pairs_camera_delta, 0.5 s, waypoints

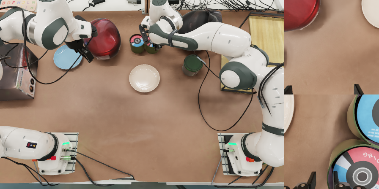R 88 -311 1105, 2 34 94, -29 -90 33, 29. L -289 -190 848, 1 32 95, 77 60 -21, 88. Camera 1038, -2 -32 -95

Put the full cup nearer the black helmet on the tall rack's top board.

R: position x=-4 y=-3 z=+8 rotation rx=+0.8 ry=+0.1 rz=+0.8 grip=-29 | L: position x=+0 y=+0 z=+0 grip=+1
